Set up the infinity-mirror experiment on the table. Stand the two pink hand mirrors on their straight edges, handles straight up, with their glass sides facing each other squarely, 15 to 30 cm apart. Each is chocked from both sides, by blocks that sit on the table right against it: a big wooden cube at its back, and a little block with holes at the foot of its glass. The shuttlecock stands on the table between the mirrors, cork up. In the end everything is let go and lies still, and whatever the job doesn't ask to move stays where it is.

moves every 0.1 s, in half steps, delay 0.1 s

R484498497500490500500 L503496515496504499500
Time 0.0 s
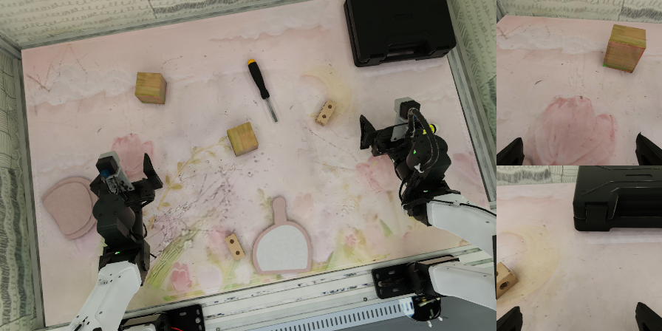C582 R578696312481544588598502520092 L429693282478544587597498525091

R470496496500480500500 L506494530492506498500
R448494494498466498500 L511486557486512497500
R430490493500456498500 L516480574482516497500
R418482492500448498500 L523484580476520497500
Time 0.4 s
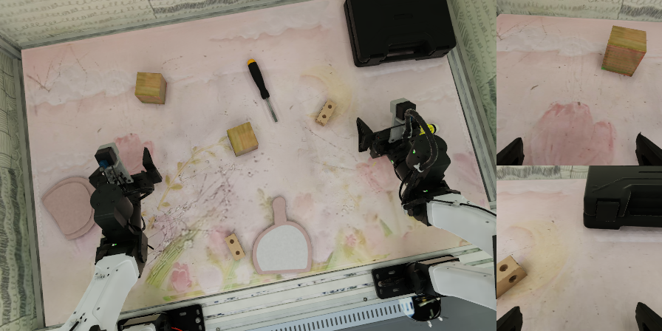C582 R574697311472546584595502530092 L429691289481548586597498523091

R410480491502442498500 L527494572472522499500
R409482488500440498500 L528502566468524498500
R407484486500440498500 L528506565466524497500
R406490482498440498500 L528504565466524497500
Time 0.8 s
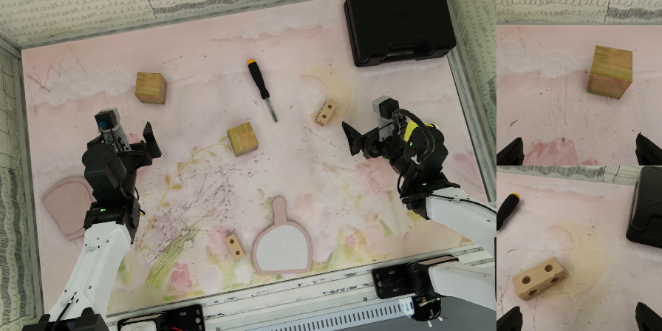C582 R560693310449545573582501557092 L431687305490559580599499513091

R408496480496440497500 L531502563467524500500
R411498477496440497500 L531504561467524500500
R413496477496440497500 L529504559467524500500
R411496475496438497500 L527504552467522500500
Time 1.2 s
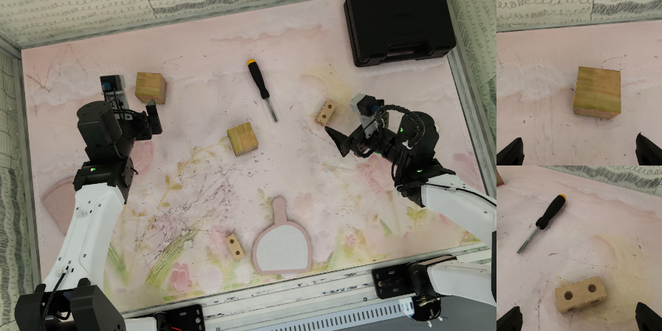C582 R549692309434546559567501574092 L434685316497567574600500504091

R412498473496438497500 L525506541469520500500
R414498469496438497500 L524510525475518501500
R417500466494440497500 L520512512480514500500
R419500466494440497500 L516514501484510499500
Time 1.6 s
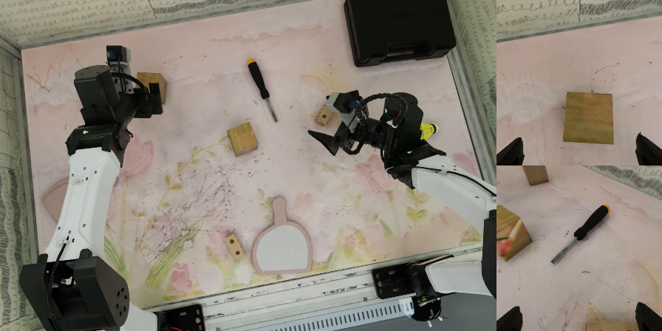C582 R537690308421548539543499590092 L436684324501574567600501497091

R419500466494440497500 L513510498490508500500
R422502463494440497500 L510504500494506499500
R422504461494440497500 L510500502496506499500
R425504457493438497500 L509498506
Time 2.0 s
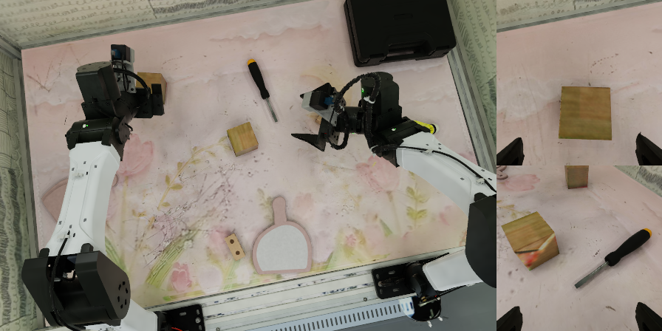C582 R524689307414549516517497598092 L437685323502577563600500496091

R427504457493438497500 L509496508
R435504455490442498500 L507498505
R446506453488448498500 L504500503
R458506453488456498500
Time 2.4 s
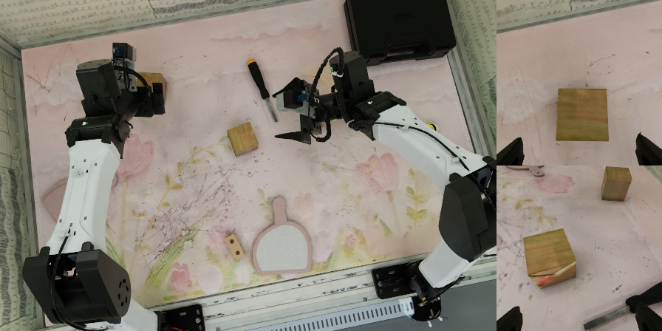C582 R512688306414551494490495599092 L438685323504577563600500494091

R475508459488470498500
R481506462488474500500
R482504466488476500500
R479502473487478502500
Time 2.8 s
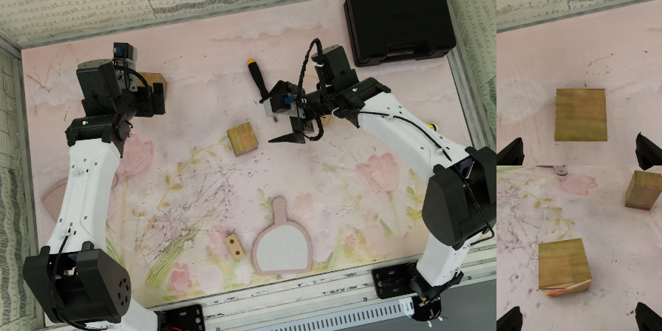C582 R508688304417552483478496597092 L438685323504578563600500493091

R479502472488478500500
R481502470488480500500
R481500472487480502500
R483502470487482502500
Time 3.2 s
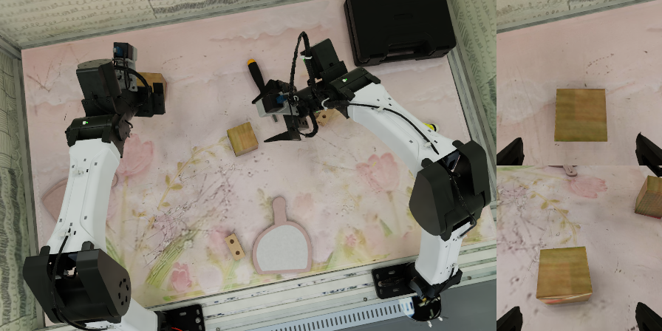C582 R505688303419553476470496595092 L438685323504578563600500493091

R487502473487486502500
R493502474487490502500
R496500477487492502500
R496500481489494502500
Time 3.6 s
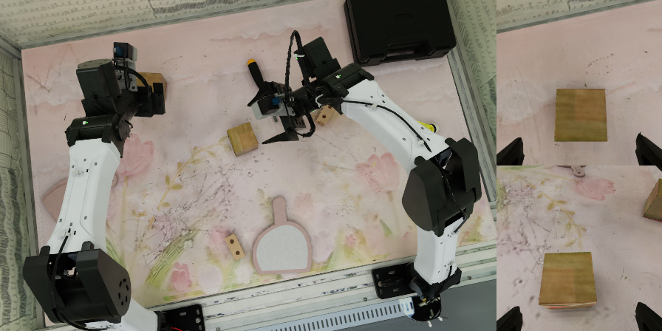C582 R504688302420553473466497594092 L438685323504578563600500493091

R495500483489494502500
R497502485489496502500
R498500489493496503500
R499498494
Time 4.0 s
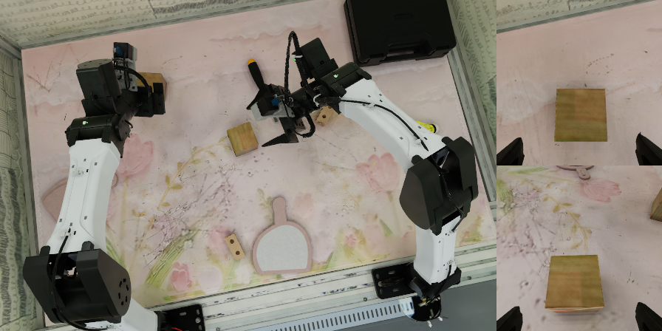C582 R503689300420552469464500593092 L438685323504578563600500493091

hold
hold
hold
hold
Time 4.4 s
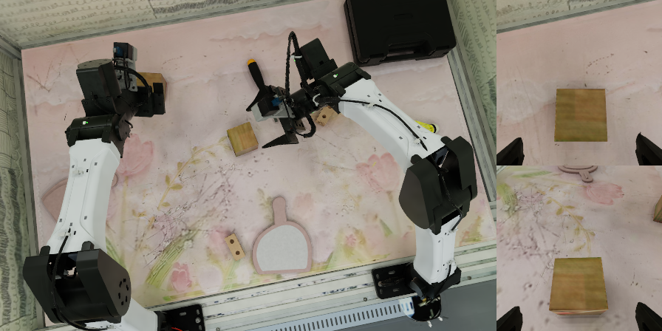C582 R503688299420551468463501593092 L438685323504578563600500493091

hold
L502514513
L501526527
L502546533
L503552529
L504544523
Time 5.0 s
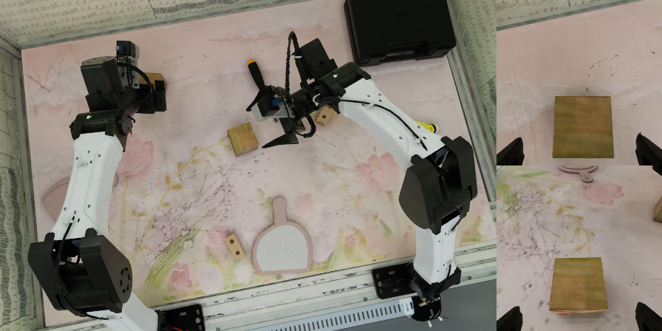C582 R503688299420551468463501593092 L438692327504579561600500493091

L504532519506500501500
L503524517508500502500
L504522513506500501500
L505526507
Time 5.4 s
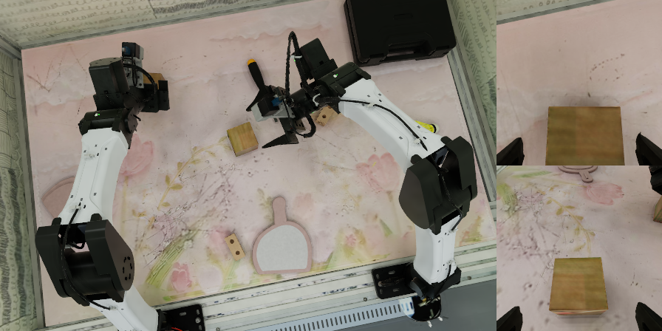C582 R503688299420551468463501593092 L438696330504577564600500493091

L506534499
L505534497
L505534497
L505534497
